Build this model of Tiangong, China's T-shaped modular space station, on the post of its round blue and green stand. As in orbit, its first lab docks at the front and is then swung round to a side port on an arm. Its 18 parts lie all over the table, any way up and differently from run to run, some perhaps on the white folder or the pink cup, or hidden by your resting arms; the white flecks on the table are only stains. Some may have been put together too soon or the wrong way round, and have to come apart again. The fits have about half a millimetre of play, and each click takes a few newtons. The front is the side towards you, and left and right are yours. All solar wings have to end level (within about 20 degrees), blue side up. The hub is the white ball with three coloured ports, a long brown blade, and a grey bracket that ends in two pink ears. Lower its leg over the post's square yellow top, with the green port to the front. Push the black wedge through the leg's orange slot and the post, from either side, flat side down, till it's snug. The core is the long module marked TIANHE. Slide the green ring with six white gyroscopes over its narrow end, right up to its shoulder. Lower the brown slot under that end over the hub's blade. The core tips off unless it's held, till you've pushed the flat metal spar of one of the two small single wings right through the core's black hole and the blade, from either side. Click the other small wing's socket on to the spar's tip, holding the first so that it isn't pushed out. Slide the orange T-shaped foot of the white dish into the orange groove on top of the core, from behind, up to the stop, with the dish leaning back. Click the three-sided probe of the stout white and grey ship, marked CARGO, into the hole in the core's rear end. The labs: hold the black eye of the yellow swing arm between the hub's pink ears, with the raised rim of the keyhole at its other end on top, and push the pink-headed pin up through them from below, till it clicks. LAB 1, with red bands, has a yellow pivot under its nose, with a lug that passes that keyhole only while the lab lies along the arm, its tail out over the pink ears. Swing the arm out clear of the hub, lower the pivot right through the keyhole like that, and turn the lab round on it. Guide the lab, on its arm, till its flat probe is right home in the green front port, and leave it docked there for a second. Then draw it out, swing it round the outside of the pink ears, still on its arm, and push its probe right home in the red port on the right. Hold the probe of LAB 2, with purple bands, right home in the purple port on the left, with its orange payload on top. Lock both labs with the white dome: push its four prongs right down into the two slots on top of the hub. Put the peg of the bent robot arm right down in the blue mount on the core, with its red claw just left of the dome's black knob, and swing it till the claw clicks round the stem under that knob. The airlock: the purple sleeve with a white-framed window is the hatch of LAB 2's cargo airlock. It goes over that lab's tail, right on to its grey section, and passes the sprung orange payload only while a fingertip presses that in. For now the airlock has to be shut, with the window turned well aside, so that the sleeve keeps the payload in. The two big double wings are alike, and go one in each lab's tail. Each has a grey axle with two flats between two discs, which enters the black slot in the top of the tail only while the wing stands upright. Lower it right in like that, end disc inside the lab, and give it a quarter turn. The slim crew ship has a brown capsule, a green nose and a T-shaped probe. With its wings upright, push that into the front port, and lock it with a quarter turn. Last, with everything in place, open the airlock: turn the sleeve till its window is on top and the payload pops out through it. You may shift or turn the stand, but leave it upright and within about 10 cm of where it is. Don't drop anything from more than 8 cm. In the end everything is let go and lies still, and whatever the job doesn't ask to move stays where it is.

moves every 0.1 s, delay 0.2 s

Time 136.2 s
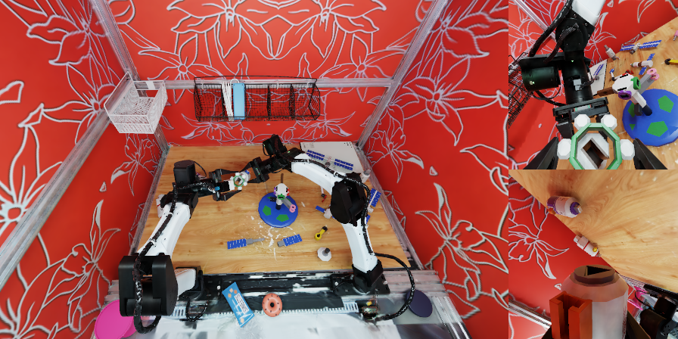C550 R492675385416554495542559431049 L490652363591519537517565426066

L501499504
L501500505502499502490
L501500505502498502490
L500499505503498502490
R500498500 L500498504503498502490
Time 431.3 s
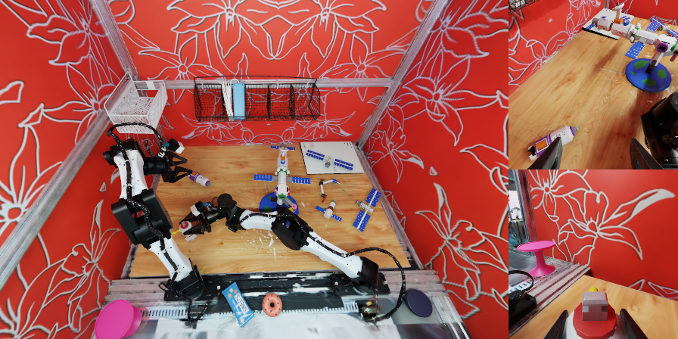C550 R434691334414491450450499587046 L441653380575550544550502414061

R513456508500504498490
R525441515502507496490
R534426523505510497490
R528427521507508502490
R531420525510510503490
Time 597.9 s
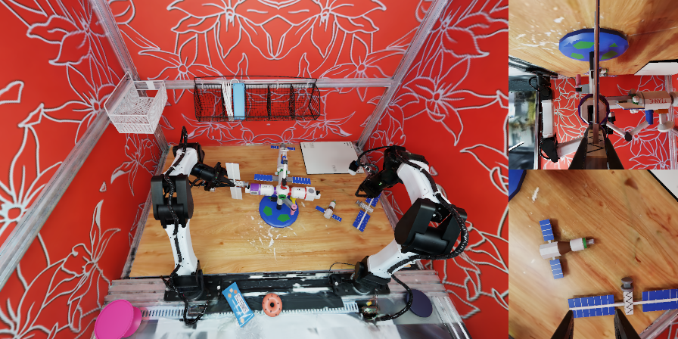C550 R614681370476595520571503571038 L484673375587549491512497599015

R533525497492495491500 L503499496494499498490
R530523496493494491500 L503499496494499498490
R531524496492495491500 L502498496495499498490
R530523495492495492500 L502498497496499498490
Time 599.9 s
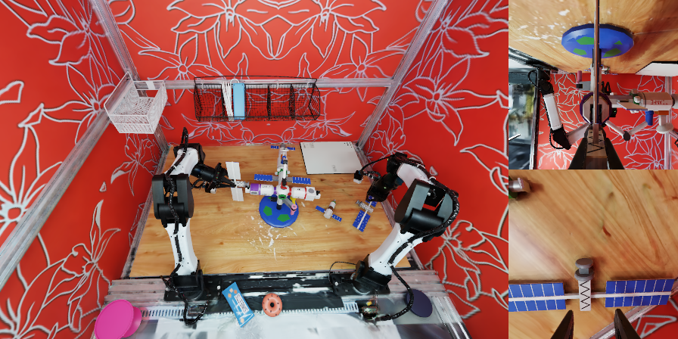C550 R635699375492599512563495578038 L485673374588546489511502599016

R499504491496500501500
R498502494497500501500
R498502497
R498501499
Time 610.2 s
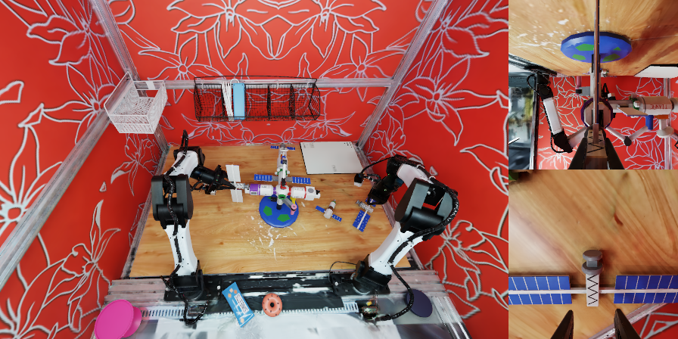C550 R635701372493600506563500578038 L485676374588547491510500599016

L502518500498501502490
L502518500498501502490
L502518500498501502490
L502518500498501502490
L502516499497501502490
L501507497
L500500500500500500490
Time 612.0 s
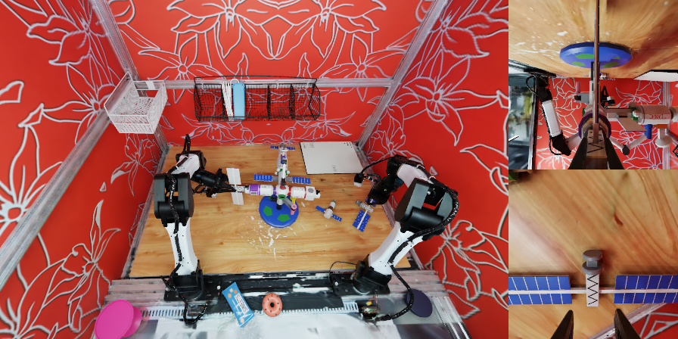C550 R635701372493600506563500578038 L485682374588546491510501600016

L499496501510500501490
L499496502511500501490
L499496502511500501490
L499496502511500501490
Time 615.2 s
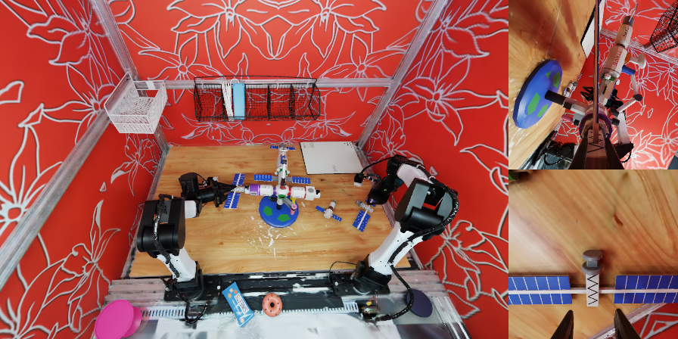C550 R635701372493600506563500578038 L485681375591513539499406534015

L499493501524499499490
L499493501521499500490
L499494500516499500490
L499494500511499501490
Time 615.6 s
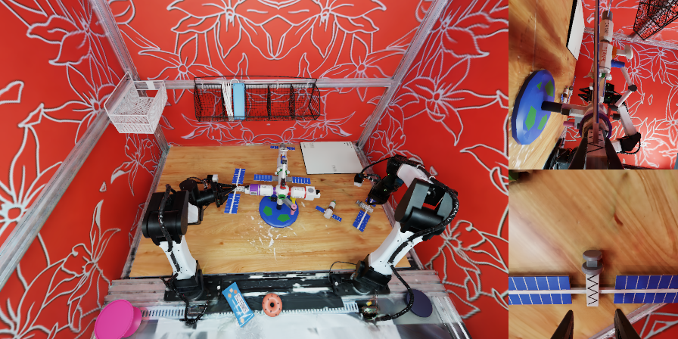C550 R635701372493600506563500578038 L485681376591503541497401514015

L499495500508499501490
L499495500506499501490
L499495500506499501490
L499495501506499501490
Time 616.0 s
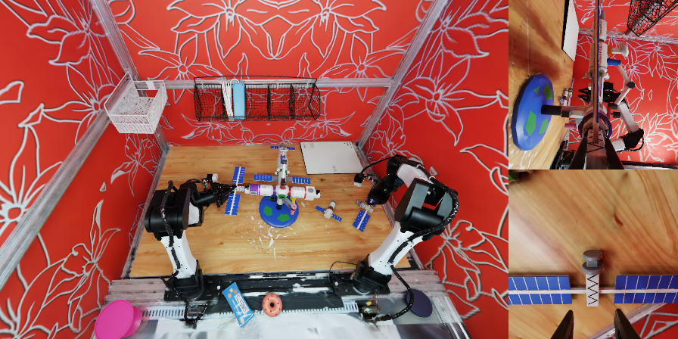C550 R635701372493600506563500578038 L485681375591500541497400508015

L499495501506500501490
L499496501505500501490
L500496501505500501490
L500496501504500501490
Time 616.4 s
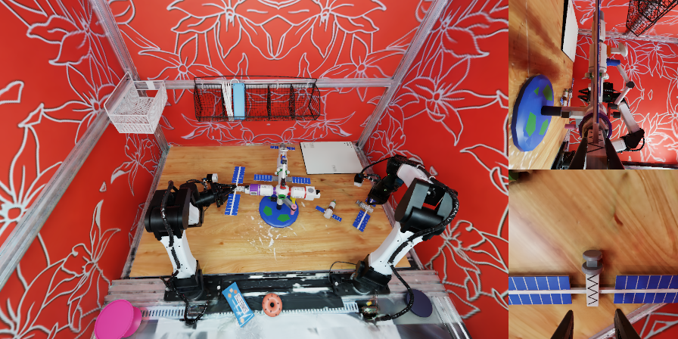C550 R635701372493600506563500578038 L485680375591500542497400506015

L500496501
L500497500
L500497500
L500497500
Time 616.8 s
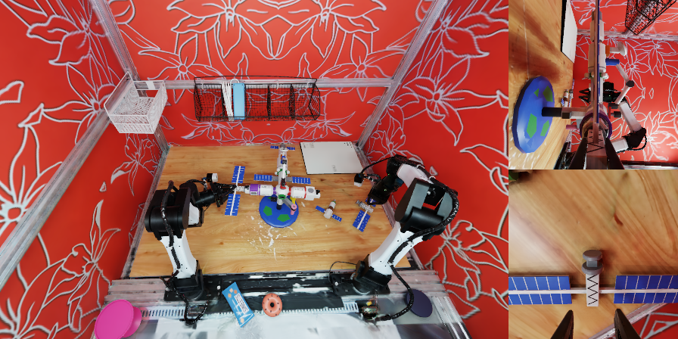C550 R635701372493600506563500578038 L485680375591500542498400504015

L500497500
L500497500
L500497501
L500497500
L500498500
L500498500
L500498500
L500498500
L500498500
L500498500
L500498500
R499510501 L500498500
R497518501
R496522501499499500500
R496524499
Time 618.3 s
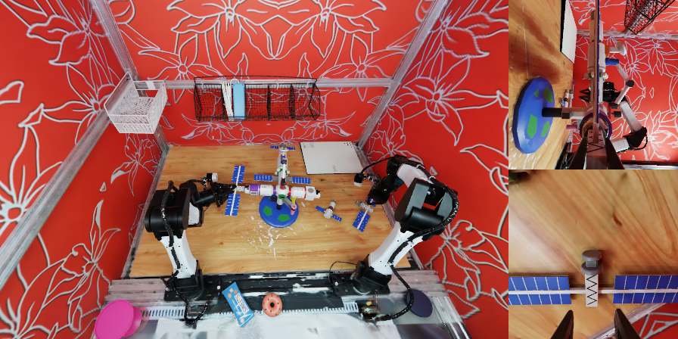C550 R636702373493599507563499578038 L485680375591500542498400503015

R496522501
R496520501
R496516500
R496515499
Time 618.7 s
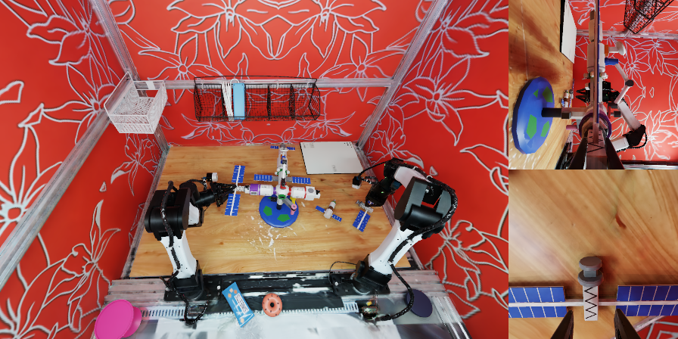C550 R636707373493600507563499578038 L485680375591499542498400502016

R496515499
R495516498
R495517498
R495515498
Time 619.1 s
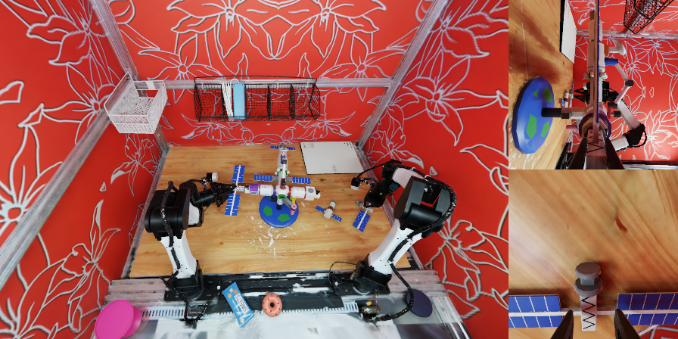C550 R636710373493599507563498578038 L485680375591499542498400502016

R495511498
R495509498
R495507497
R495507496
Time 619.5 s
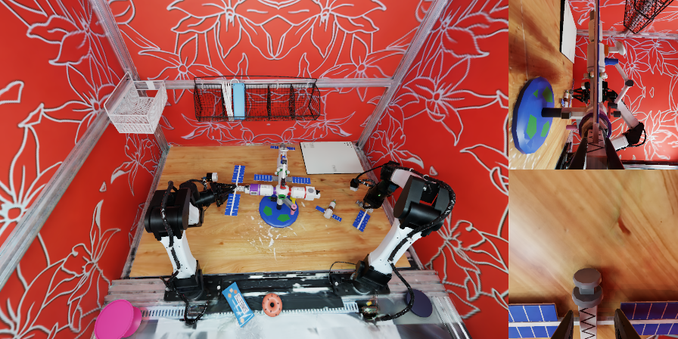C550 R635712374493599508563498578038 L485680375591499542498400502016

R495507496
R495507496
R496506497
R498504498
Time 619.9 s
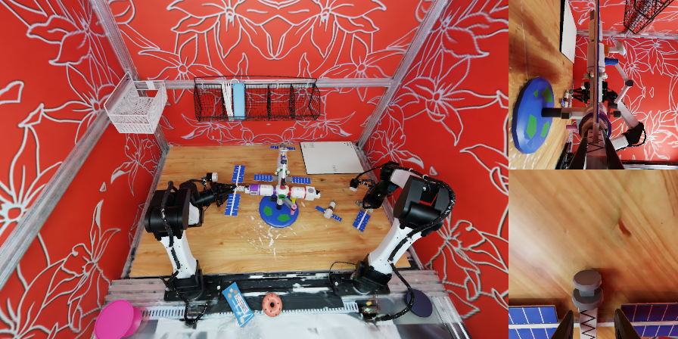C550 R635712373493599507563499578038 L485680375591499542498400502016

R499502499
hold
hold
R501500500500500500463
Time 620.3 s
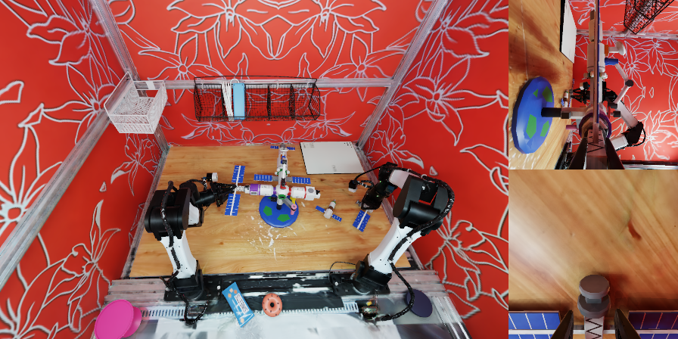C550 R634714373492600506562500578038 L485680375591499542498400503016

R501500500500500500463
R501500500500500500484
R501500500500500500486
R500500500500500500486
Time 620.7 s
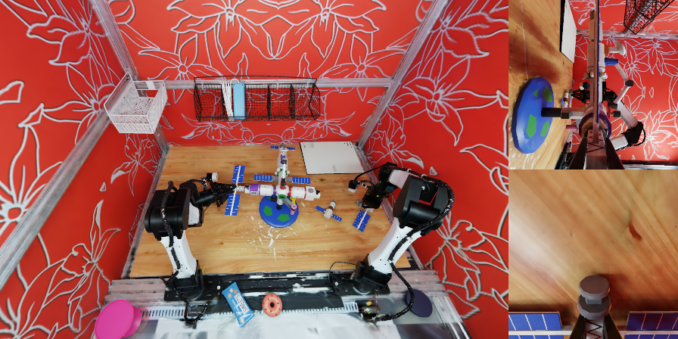C550 R634714373492600506562500578015 L485680375591499542498400503016

R500500500500500500486
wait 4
R497495496500502500490 L499500501
R494490492500504500490 L498500501
R486487484500509500490 L499501501500499500514
R479483476500513500490 L499501501499499500512
R473484470501518500490 L499501500499499500510
R472485469502521499490 L498501501
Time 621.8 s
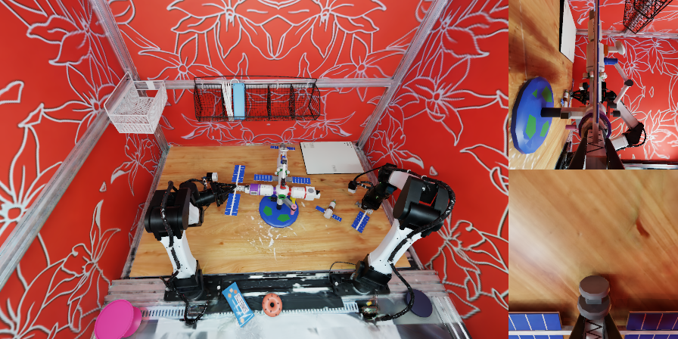C550 R632714370492600505566501575016 L485679376591499541498400502021

R481489479502518498490 L498502500
R482492481503519498490 L490503497
R483495482503520498490 L482503493
R486495483503516498490 L482503492
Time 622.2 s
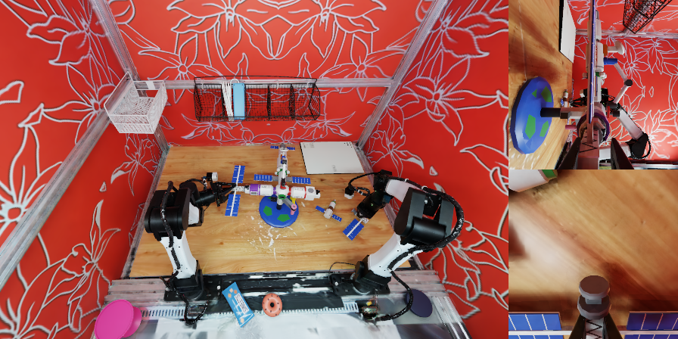C550 R623711359492600505577503564016 L485679375591499541498400502027

R489495488503514498490 L478504488
R494497495504512497490 L479506485
R495500495503510498490 L480506485
R497499498503507498490 L482505486
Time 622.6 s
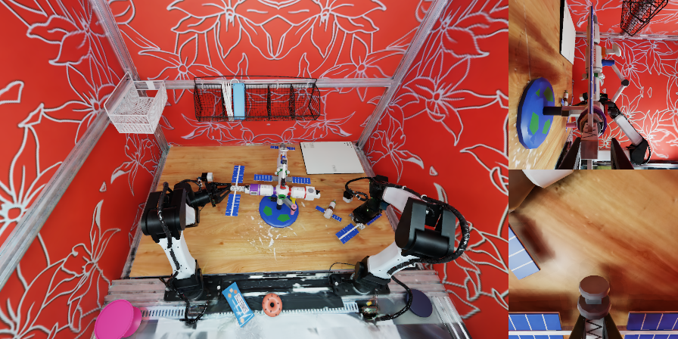C550 R618712353493600505585503552016 L479679375590499543498400502027

R500497502504505498490 L487504486
R501497503504503497490 L488504486
R501497504504502497490 L490505487
R501497503504502498490 L491505488
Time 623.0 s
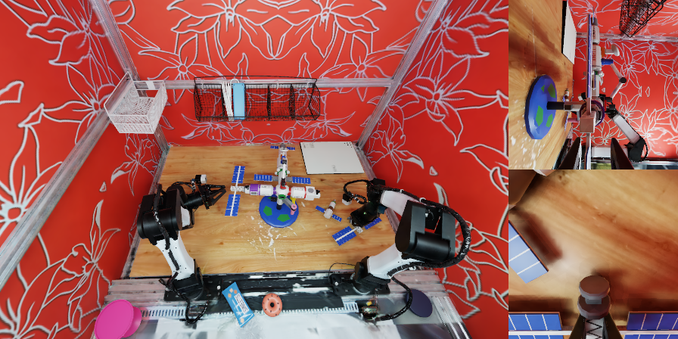C550 R616714350493600505589504546016 L473679372590499543498400502027

R501497503504502498490 L492506489
R500498501503501498490 L491506489
R500499501502501499490 L491506489
L494506490
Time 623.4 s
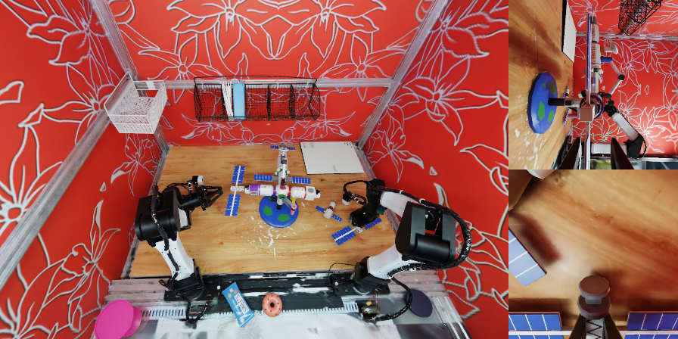C550 R616714350494600506590502544016 L470679370591499542498400502027

L497506492
L499506493
L499507494
L499507495
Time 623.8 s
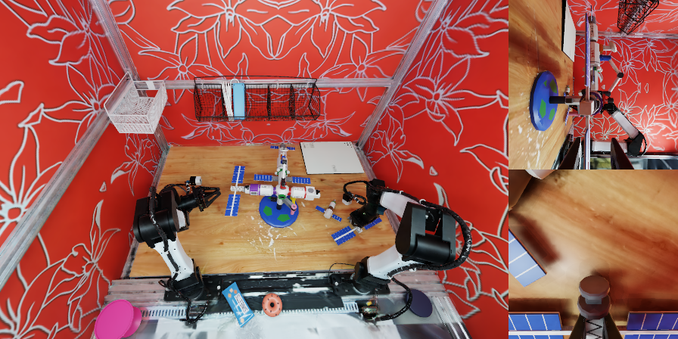C550 R616714350494600506590502544016 L469678369591499542498400501027

L499507495
L499506496
L499504497
L500502499
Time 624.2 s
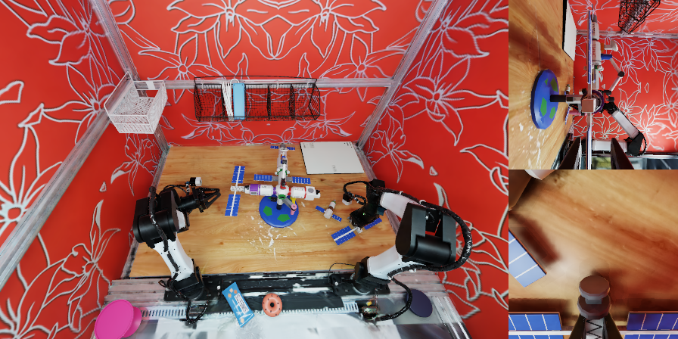C550 R616714350495600507590502544016 L469679368591499542498400502027

hold
hold
hold
R500499501501500499514 L500493504501499501517
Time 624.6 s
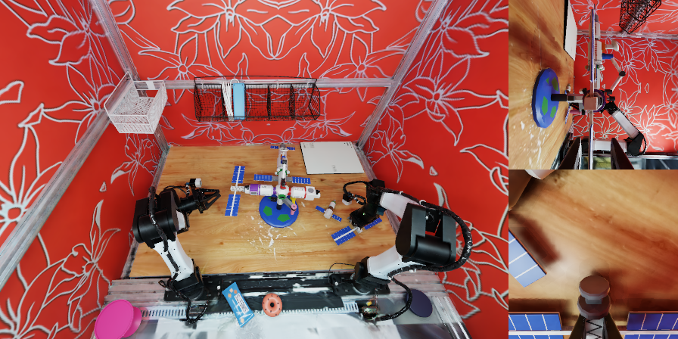C550 R616714350495600507590501544016 L468680368591499542498400502027

R500499501501500499514 L500485509502498502517
R501499501501500500512 L501472516504495504510
L503462523506492505500
R502500501 L502467524504491505500
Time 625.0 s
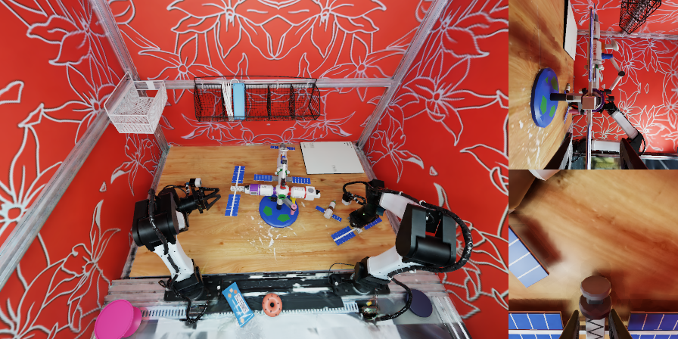C550 R615714350495600508590501544028 L468678368591499542498400502043

R502494500 L509470523503490505500
R502489500 L513471523502488506500
R502485499 L515467523504487507500
R502476501500501500500 L522460520508484510500
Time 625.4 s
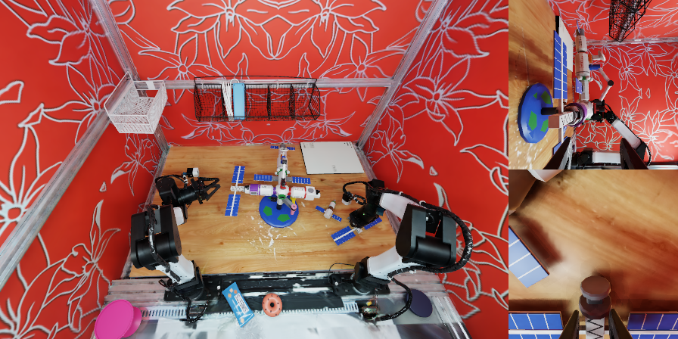C550 R615713350495600508590501544028 L470667373587502549504400496043

R501469501 L527458518510481512500
R499471504497506500500 L533464510510480513500
R496476504495510501500 L532470506510479514500
R496486501494510501500 L518481507507481511500
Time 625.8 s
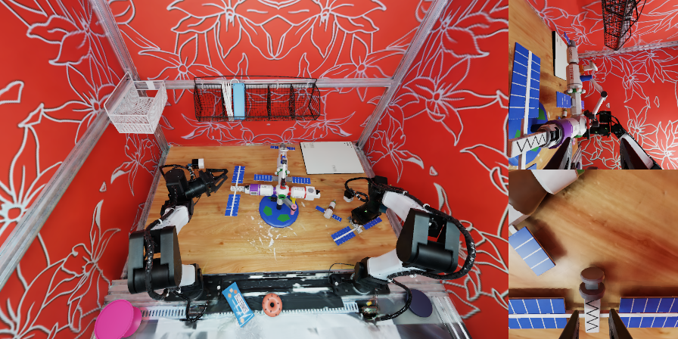C550 R616707351496599510590499544028 L479656375582506557515402489043

R492493504491514502519 L516486504507481511500
R490498508489518502519 L519486500509481511500
R492499508491515502510 L515485500509485509500
R492499511492518501500 L516485495510485508500
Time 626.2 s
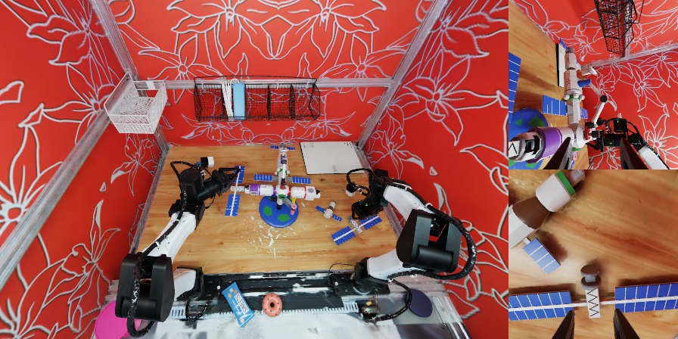C550 R614702354496600507594501534041 L490652373573512567528405487043

R491498511490521501500 L515490494510483509500
R488497516489524501500 L523494486511483510500
R487498518489526502500 L524497480511483510500
R487498515488527502500 L518501482511481510500
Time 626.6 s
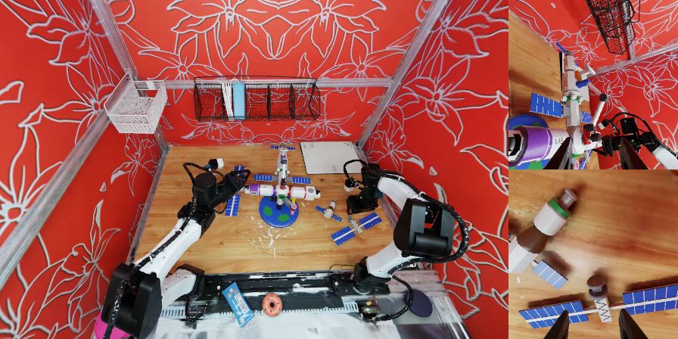C550 R611701359496600501598504518046 L500650368566514574539410482043

R486498513487527502500 L516502483511480509500
R489499507489520502500 L505497493509483506500
R488499506489520502500 L504495493510483504500
R487499506489521503500 L507495491511482503500
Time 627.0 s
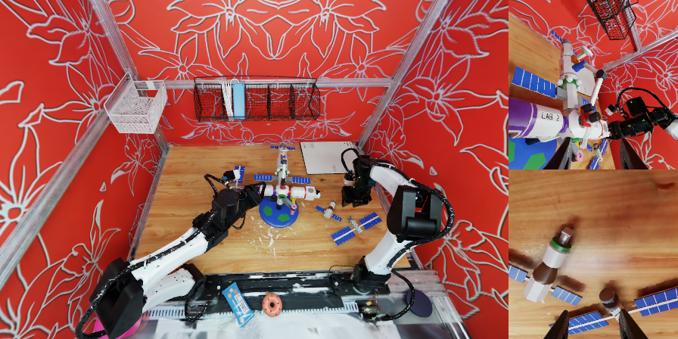C550 R608700366495600495600505495046 L512654358560517579552417479043

R488499507491517503500 L510496489509486502500
R487500507490517503500 L512499486509486502500
R487499506489518503500 L510498487510484502500
R487499507490517503500 L512498485510486501500
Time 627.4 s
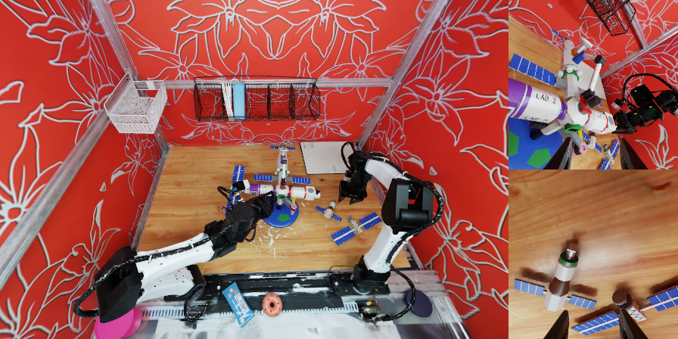C550 R605700370493599490597505477046 L517657352551517584561424478043

R487501505491516503500 L512501485509487501500
R489501501491514502500 L507500488508487499500
R490501501491512502500 L506499489507488498500
R491502502492510502500 L506499489506490498500
